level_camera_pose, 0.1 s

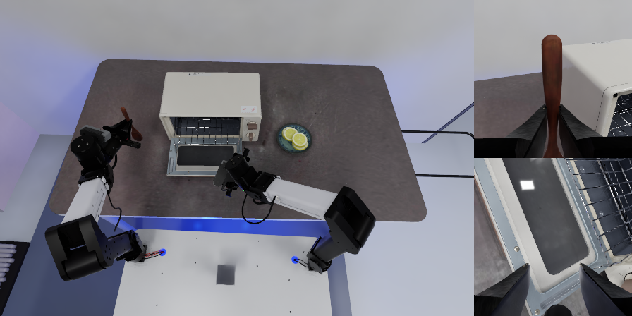R -11 844 403, -36 67 65, 38 -53 76, 44. L -351 723 502, 29 15 95, 96 0 -30, 11. Camera 945, 1 89 46, 100 -2 0
R497711351464567565538447576044 L412681376529515595596500470011

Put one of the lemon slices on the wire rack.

R502705357458552575568464564044 L412681376529514595596500470000
